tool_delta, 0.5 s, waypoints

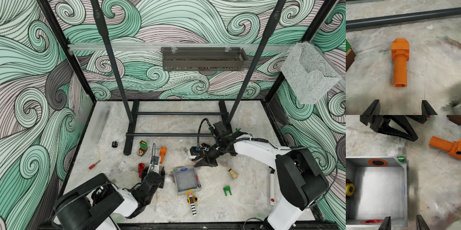R 111 757 329, -69 71 -13, -19 0 98, 25. L -65 802 322, 21 49 85, 97 -1 -23, 45. Camera 844, 1 78 63, 100 -1 0

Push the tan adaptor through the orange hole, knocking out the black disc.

R500500500500500500499 L499497549500499500499
